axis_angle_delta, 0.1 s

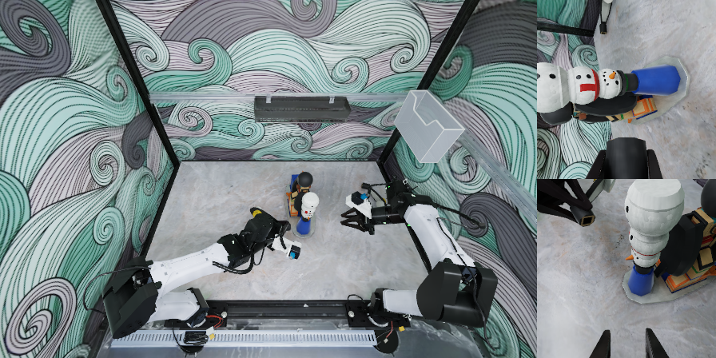R 258 -204 199, 22 79 -56, 95 -30 -5, 25. L 246 8 167, 63 -63 -46, -43 22 -88, 29. Camera -138 68 869, 66 -1 -75, 0 -100 0

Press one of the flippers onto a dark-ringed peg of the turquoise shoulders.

right position: 3.7 0.1 -1.2; rotation: 0.70 -0.59 0.41 6.9; gripper: 2.4
left position: 0.5 -0.2 0.8; rotation: -0.48 0.87 -0.10 10.4; gripper: 0.0
